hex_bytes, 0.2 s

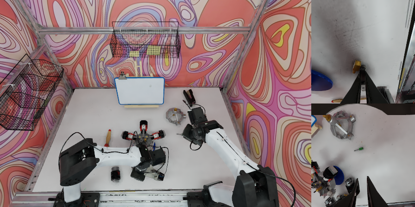R 173 754 394, -11 93 35, 86 27 -44, 16. L -82 863 251, -14 99 6, -32 1 -95, 7. Camera 881, 0 77 64, 100 0 0

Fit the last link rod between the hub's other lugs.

800800800800800800D307D07EC7567F37F77AFFFF
